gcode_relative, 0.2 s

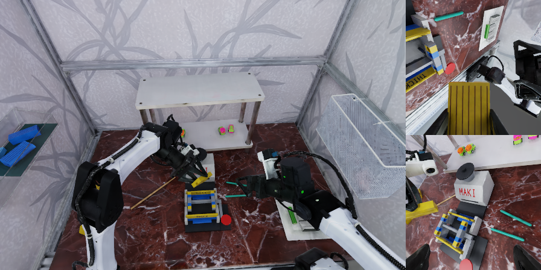R 262 -155 207, 63 56 -54, 34 -82 -45, 88. L 286 9 200, -34 -75 -56, 7 -62 78, 41. Camera -116 22 828, 70 -4 -72, -6 -100 0

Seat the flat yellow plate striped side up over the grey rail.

T1 G91 G1 X7.0 Y-27.1 Z2.4 A-13.6 B4.2 C2.6 S89.0
T2 G91 G1 X1.6 Y-0.6 Z-11.0 A2.0 B-10.3 C-9.9 S30.5
